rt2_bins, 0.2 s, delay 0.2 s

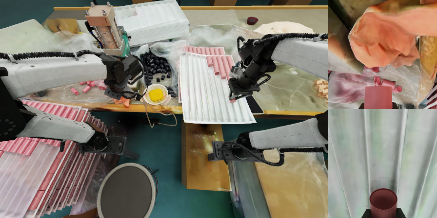R 223 -292 100, -5 -1 -100, 4 -100 1, 23. L 243 272 97, 34 50 -80, -93 28 -22, 23. Camera -86 1 555, 46 5 -89, 5 -100 -3

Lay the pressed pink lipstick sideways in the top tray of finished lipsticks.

0 129 128 129 128 128 127 156 119 145 131 108 120 147 208
